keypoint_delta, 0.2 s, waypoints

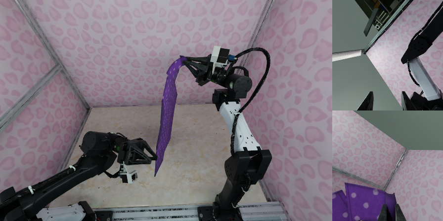R 68 238 448, -91 -38 14, 32 -47 82, 11. L -55 422 180, 88 -15 -45, 43 68 60, 35. Camera 832, -1 74 67, 100 2 0

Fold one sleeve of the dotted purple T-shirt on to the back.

R503501499507496533503507514 L484498494506512515513491522
